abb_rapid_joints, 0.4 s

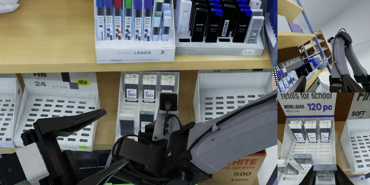R joints 77 95 46 -20 69 67, 214 -57 99, 93 -9 -35, -9 -100 2, 32. L joints -104 37 13 53 -25 39, 15 43 335, 23 -87 44, -81 -42 -40, 65. Camera -251 9 717, 67 -1 -74, -1 -100 1
T_ROB_R: MoveAbsJ [76.9,94.7,45.8,-19.9,68.8,67.3], vmax, fine, tool0;
T_ROB_R: g_MoveTo 31.9;
T_ROB_L: MoveAbsJ [-103.6,36.7,12.8,53.4,-25.4,39.3], vmax, fine, tool0;
T_ROB_L: g_MoveTo 64.7;

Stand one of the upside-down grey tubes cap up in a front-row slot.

T_ROB_R: MoveAbsJ [77.1,91.5,50.8,-29.5,69.1,68.4], vmax, fine, tool0;
T_ROB_R: g_MoveTo 27.4;
T_ROB_L: MoveAbsJ [-103.3,36.1,12.8,53.2,-24.9,39.0], vmax, fine, tool0;
T_ROB_L: g_MoveTo 64.5;
